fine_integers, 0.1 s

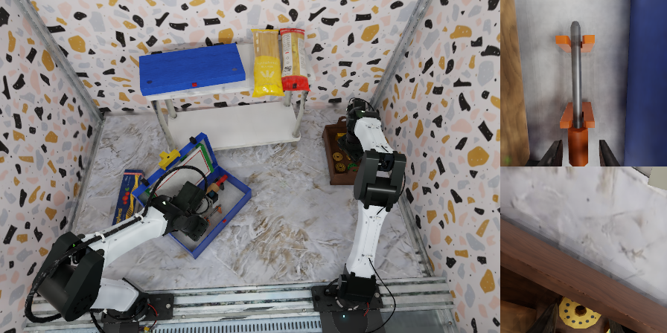R 477 -424 34, 10 -23 -97, -90 -44 1, 47. L 229 131 40, 22 -21 -95, -67 -74 1, 33. Camera -121 -12 949, 53 -3 -85, -5 -100 0
47677,-42407,3429,25329,-15720,3174,4664,22921,13107,4050,27970,-10688,4287,3271

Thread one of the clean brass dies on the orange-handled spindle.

48224,-42297,3445,25510,-15449,3540,380,22919,13116,4036,27983,-10681,4281,0
